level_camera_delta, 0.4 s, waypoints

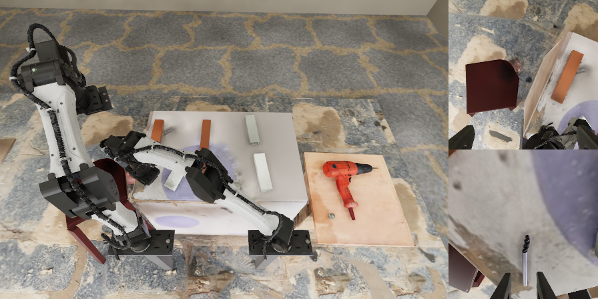R -272 825 399, -7 100 4, 85 8 -53, 24. L -388 550 492, -18 89 43, 92 0 39, 94. Camera 1007, 1 84 55, 100 -2 0

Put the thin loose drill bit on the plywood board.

R501516501500500498499 L500500500
